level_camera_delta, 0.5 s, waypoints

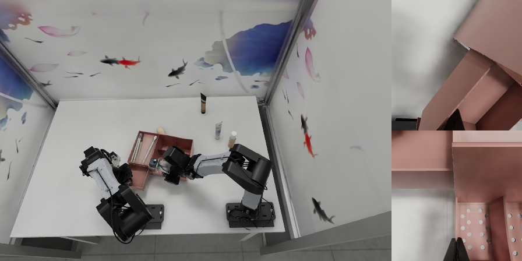R -161 950 351, -62 77 12, 19 0 98, 3. L -298 912 311, 26 96 13, 85 -29 45, 0. Camera 990, -2 85 52, 100 2 0

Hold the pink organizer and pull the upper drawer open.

R500500500500500500497 L493495482496517512500
